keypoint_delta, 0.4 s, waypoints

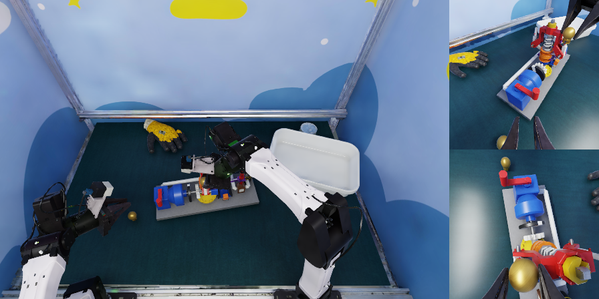R -57 683 435, -53 84 11, 1 -13 99, 30. L -296 687 357, 65 38 66, 71 0 -70, 16. Camera 883, 0 77 64, 100 0 0

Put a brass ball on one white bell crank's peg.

R500508497500496533500503473 L500500500496500503503500497
